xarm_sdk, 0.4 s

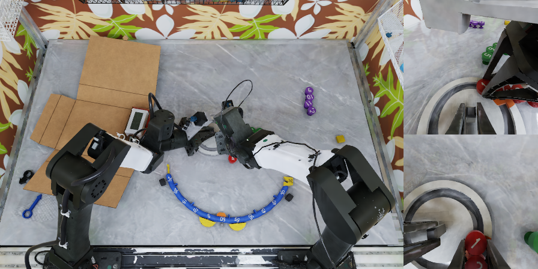R 362 -89 28, 52 12 -84, 21 -98 0, 25. L 373 -36 37, 35 -88 -34, -93 -37 0, 11. Camera -4 -2 854, 41 -1 -91, -1 -100 0
right.set_servo_cartesian([362.3, -88.5, 27.5, -179.8, -32.5, 12.1])
right.set_gripper_position(225)
left.set_servo_cartesian([373.3, -35.9, 37.5, -179.5, -70.3, -69.0])
left.set_gripper_position(96)

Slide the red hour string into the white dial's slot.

right.set_servo_cartesian([390.4, -85.8, 26.3, -179.6, -34.0, 2.9])
right.set_gripper_position(0)
left.set_servo_cartesian([373.4, -36.1, 37.8, -179.5, -70.4, -69.0])
left.set_gripper_position(0)
